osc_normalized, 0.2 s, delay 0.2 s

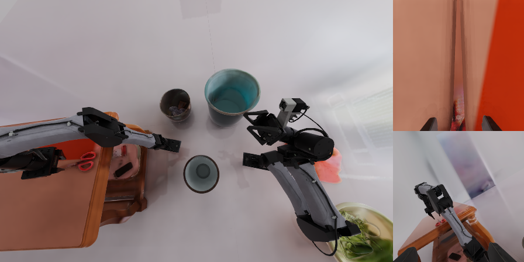R 84 -111 561, 7 94 32, 87 10 -48, 65. L -198 601 495, -16 32 -94, 92 40 -2, 43. Camera -81 0 916, 27 15 -95, 20 -98 -10

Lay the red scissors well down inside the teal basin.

[0.000, 0.000, 0.000, 0.000, 0.000, 0.000, -0.42, -0.005, 0.012, -0.039, -0.014, -0.011, 0.000, 0.09]
